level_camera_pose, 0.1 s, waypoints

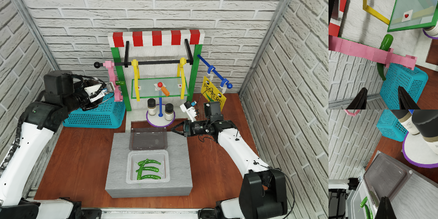R 47 666 421, -90 40 18, 44 75 49, 0. L -246 499 495, 31 45 84, 32 78 -54, 43. Camera 903, 1 78 62, 100 -1 0
R512666355410540518544575549000 L438625374531545584532578446043

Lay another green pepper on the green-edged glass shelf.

R512666355410540518544576549000 L437623371530545584534578446044
